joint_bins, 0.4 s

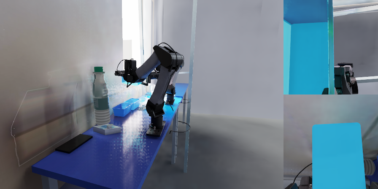R joints 66 58 26 31 30 86, 210 -30 252, 81 59 -4, 1 -8 -100, 92. L joints -30 67 31 40 53 -89, 218 35 278, 13 -99 3, -8 2 100, 3. Camera -152 1117 350, 27 -94 -19, -96 -28 0

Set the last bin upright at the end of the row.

126 133 168 48 161 138 255 141 131 129 130 142 129 0
